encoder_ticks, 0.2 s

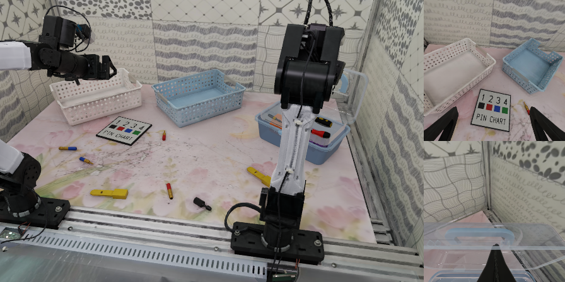R joints -9 93 65 4 22 9, 472 -447 227, 76 -51 -40, -55 -83 2, 0. L joints -13 64 49 -16 -3 -10, 359 236 229, 84 -14 -53, -8 -99 14, 94. Camera -486 -237 638, 80 13 -59, 16 -99 0
1945,3105,2785,2088,2298,2154,0,1901,2777,2601,1870,2009,1933,94

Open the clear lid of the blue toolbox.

1946,3104,2787,2093,2297,2153,0,1901,2777,2601,1870,2009,1933,94
